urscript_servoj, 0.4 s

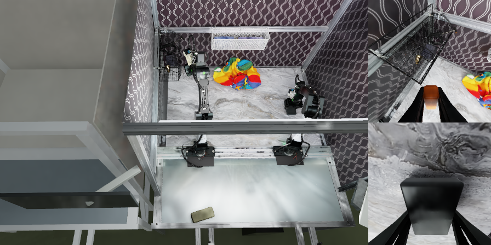R joints -13 113 76 -54 0 -15, 340 -388 18, -1 0 -100, 1 -100 0, 69. L joints 4 103 141 -78 -20 -17, 403 389 425, 67 41 -62, 52 -85 0, 22. Camera -588 419 1592, 46 0 -89, -1 -100 0
servoj([-0.2355, 1.9694, 1.3265, -0.9339, -0.0009, -0.2579]) # right
rq_move(69) # right
servoj([0.0687, 1.7901, 2.4647, -1.3612, -0.3547, -0.3012]) # left
rq_move(194) # left

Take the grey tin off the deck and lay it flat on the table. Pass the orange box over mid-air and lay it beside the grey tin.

servoj([-0.2331, 1.9673, 1.3486, -0.9646, 0.0011, -0.2557]) # right
rq_move(16) # right
servoj([0.0043, 1.7610, 2.3494, -1.2329, -0.1560, -0.1858]) # left
rq_move(221) # left
